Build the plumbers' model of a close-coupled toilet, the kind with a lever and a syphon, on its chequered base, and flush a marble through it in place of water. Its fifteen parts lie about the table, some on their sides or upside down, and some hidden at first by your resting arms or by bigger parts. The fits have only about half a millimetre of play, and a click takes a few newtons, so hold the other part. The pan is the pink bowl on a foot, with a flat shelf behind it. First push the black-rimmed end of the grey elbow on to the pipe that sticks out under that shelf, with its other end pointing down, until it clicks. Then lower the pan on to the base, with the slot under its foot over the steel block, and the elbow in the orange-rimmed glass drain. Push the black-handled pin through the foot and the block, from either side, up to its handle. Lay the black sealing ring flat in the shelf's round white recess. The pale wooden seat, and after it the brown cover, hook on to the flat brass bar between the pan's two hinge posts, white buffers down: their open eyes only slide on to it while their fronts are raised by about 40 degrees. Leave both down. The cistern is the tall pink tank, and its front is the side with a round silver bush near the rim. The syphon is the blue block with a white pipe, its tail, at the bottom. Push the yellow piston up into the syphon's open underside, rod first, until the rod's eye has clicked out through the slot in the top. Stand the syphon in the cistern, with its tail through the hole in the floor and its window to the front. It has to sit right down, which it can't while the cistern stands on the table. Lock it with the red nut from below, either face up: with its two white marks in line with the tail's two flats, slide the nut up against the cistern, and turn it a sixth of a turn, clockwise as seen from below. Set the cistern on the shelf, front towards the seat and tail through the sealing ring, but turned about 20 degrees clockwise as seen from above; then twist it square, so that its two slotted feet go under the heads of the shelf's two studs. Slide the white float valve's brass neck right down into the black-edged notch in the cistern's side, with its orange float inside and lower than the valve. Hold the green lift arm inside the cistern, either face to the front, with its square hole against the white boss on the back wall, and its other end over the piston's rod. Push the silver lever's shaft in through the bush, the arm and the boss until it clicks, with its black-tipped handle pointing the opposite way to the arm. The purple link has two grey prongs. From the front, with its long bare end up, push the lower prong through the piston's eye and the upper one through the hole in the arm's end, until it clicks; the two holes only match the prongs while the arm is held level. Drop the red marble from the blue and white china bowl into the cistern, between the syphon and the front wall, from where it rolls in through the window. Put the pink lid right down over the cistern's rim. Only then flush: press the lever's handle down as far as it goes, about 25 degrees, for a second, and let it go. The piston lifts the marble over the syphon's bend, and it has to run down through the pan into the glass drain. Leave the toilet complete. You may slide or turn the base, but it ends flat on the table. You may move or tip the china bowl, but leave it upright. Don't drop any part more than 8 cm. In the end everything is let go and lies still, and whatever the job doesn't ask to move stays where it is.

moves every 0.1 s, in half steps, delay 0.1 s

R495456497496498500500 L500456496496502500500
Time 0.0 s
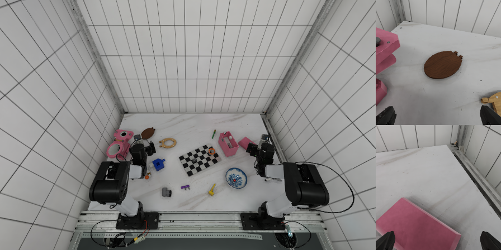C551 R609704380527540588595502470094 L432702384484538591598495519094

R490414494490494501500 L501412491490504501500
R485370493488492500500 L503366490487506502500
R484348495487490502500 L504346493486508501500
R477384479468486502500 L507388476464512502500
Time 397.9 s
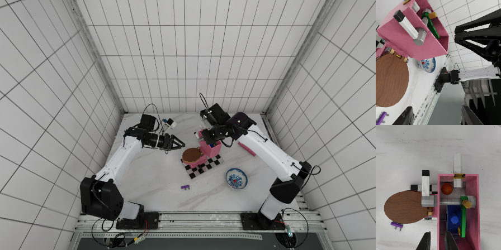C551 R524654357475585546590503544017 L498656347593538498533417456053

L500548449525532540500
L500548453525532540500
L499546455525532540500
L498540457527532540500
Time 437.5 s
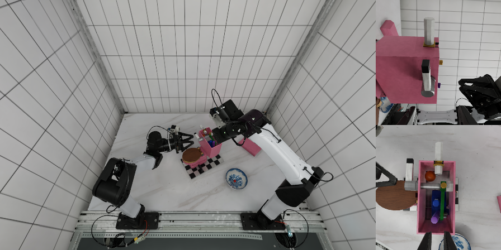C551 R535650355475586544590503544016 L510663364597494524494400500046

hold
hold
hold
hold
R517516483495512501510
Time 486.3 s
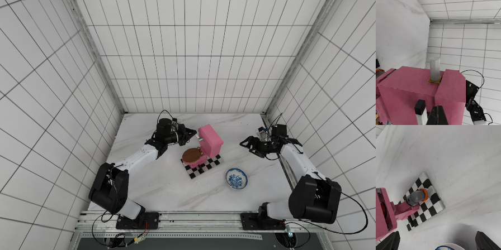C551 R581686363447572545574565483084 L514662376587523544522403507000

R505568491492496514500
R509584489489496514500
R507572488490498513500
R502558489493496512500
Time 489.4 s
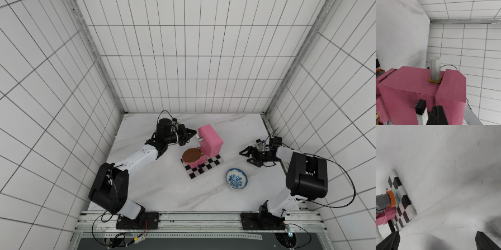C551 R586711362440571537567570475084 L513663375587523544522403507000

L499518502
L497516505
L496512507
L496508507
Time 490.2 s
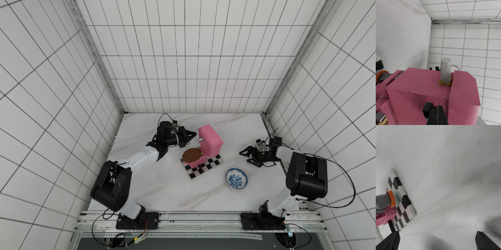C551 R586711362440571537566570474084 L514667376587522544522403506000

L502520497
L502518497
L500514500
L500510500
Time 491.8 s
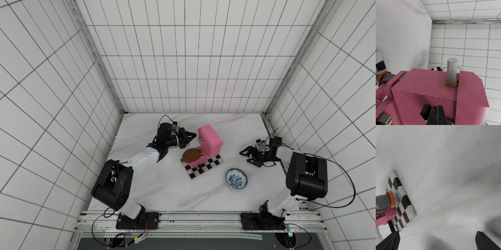C551 R586711362440571537566570475084 L514669376587522544522403506000

L498506499
L498506499
L500506500
L501506498
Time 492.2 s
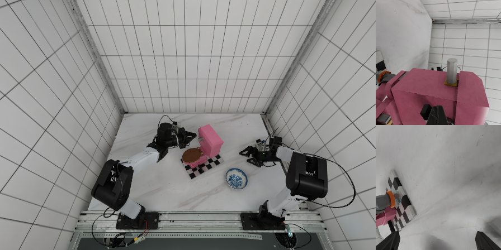C551 R586711362440571537567570474084 L514669376587522544522403506000

L501506498
L498506499
L498506499
L500506500
L501506498
L501506498
L498504499
L500504500
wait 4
L496492502
L494482506
L496468502
L502456497
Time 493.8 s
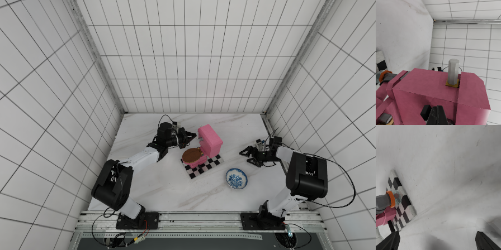C551 R586711362440571537567570474084 L513669376587523544523403507000

L486436489
L468414483507500497500
L446394473509500496500
L434374465516502493500
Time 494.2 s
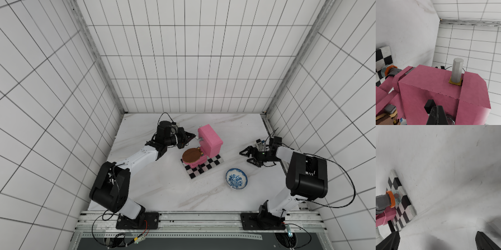C551 R586711362440571537567570474084 L511669374585530543526405516000

L454374475524504491500
L479386485528506489500
L500408493528508491500
L503420499527506490500
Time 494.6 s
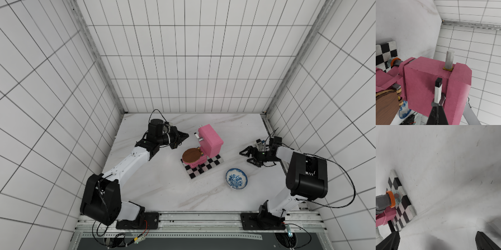C551 R586711362440571537567570475084 L503664370584532543526406520000

L502416504529504490500
L503410507532504489500
L503416507531504491500
L501428505528502491500
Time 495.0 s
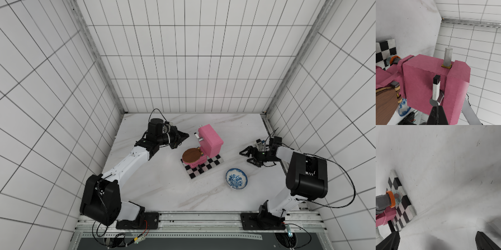C551 R586711362440571537567570475084 L504661370585531542526405518000

L500454504520500493500
L500482504509500496500
L500500504
L501506503
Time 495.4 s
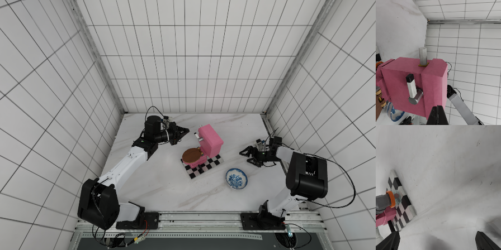C551 R586711362440571537567570475084 L504652370587523545522403507000

L501510503
L501510503
L501510503
L501510503
L499510502
L500510500
L500508500
L500506500
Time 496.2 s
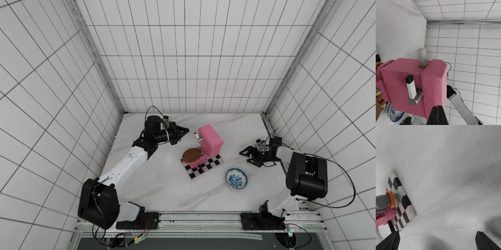C551 R586711362440571537567570475084 L504652371587523545522403506000

L500506500
L500506500
L500504500
L500504500
hold
L500504500497500501540
L498504499497500501540
L498502499499500502536
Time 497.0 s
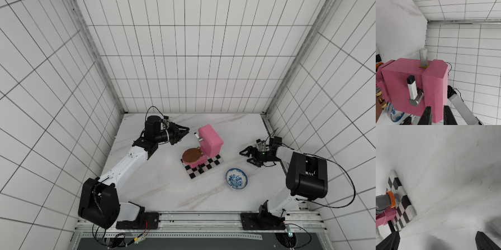C551 R586711362440571537567570475084 L504653371587523545522403507026

L498500499500500500512
L500500500500500500506
hold
hold
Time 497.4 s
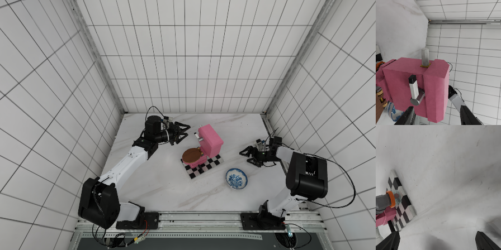C551 R586711362440571537567570475084 L504653371586524544523403508050

hold
hold
hold
hold
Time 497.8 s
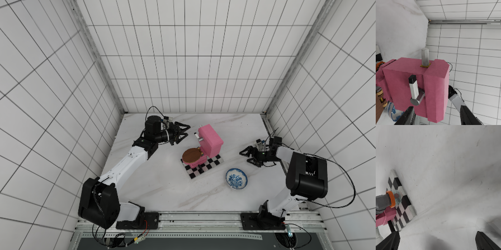C551 R586711362440571537567570475084 L504653371586524544523403508050

hold
hold
hold
hold
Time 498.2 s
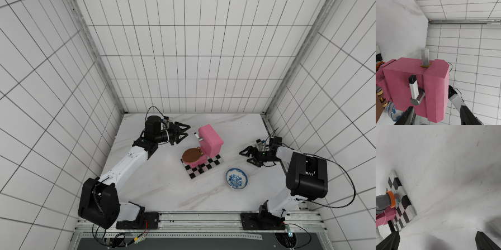C551 R586711362440571537567570475084 L504653371586524544523403508050

hold
hold
hold
hold
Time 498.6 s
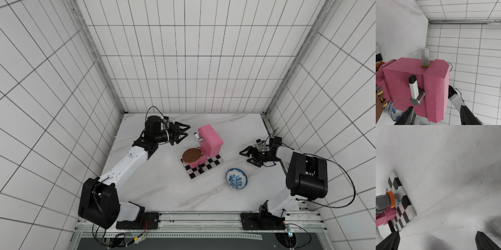C551 R586711362440571537567570475084 L504653371586524544523403508050

done
